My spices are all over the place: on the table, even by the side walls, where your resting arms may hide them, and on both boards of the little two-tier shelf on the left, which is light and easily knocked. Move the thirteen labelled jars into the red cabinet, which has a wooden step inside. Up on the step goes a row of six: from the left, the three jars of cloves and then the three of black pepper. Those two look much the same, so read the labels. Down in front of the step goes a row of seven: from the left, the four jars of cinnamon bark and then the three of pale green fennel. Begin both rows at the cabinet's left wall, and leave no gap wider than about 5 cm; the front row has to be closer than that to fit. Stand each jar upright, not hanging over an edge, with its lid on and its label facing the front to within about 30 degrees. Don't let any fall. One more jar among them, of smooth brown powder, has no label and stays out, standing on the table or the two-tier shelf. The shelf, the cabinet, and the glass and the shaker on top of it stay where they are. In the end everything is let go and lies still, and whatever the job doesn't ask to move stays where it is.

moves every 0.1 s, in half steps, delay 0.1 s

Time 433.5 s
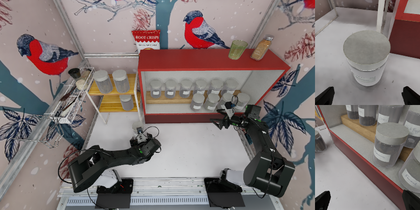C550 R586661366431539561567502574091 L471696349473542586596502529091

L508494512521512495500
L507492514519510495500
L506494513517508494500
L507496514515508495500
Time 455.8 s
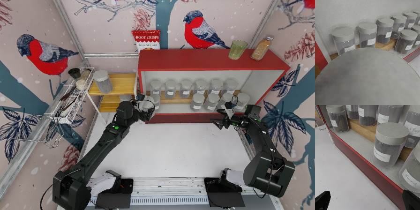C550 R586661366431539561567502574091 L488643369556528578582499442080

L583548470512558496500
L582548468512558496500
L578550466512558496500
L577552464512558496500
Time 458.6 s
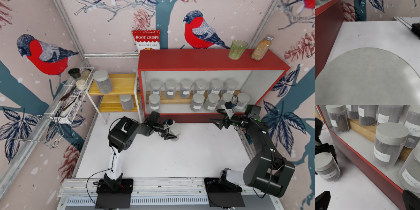C550 R586661366431539561567502574091 L533701357595529492492499400080

L498512488499508497500
L499508487500508496500
L499506487500508496500
L499506487498508495500
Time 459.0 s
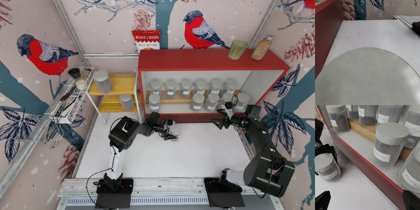C550 R586661366431539561567502574091 L533702357595529492492500400080

L500508485497508497500
L498508484497508497500
L497504486497506497500
L498500488499506497500
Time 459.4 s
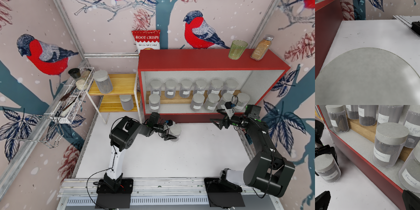C550 R586661366431539561567502574091 L533703357595528491491499400080

L497502490
L497504492
L498506495
L497506497
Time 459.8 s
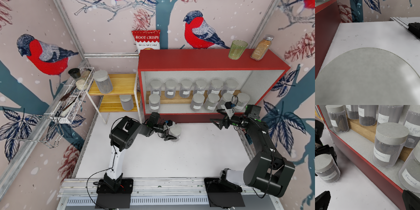C550 R586661366431539561567502574091 L533702356596527489488500401080

L497506497
L498504499
hold
hold
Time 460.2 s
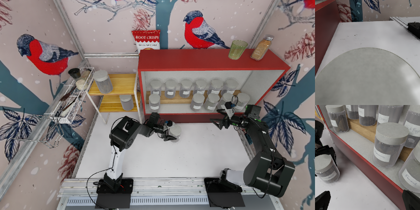C550 R586661366431539561567502574091 L533702355596527488488499401080

hold
L500502500497498501514
L500502500497498501512
L499502502499498502509
hold
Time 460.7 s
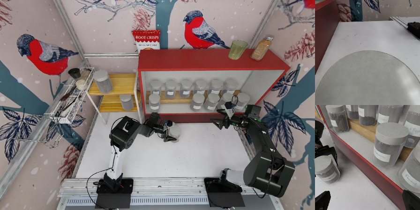C550 R586661366431539561567502574091 L533702355596527488488499401091

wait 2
R487510499498506493500 L490480498497500501500
R474520500496512488500 L480460496
R456532491495514485500 L475446499
R452532485495514485500 L476432501
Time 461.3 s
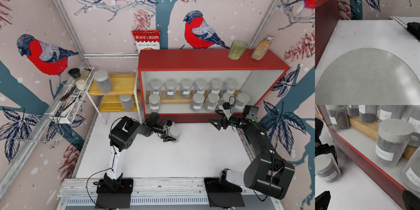C550 R583664365432542561567502574091 L532702355595528488489496401091

R456532487496514488500 L478432500
R459532488496516488500 L481436499
R457534489497516490500 L477428504
R458532487497516490500 L474412511505500498500
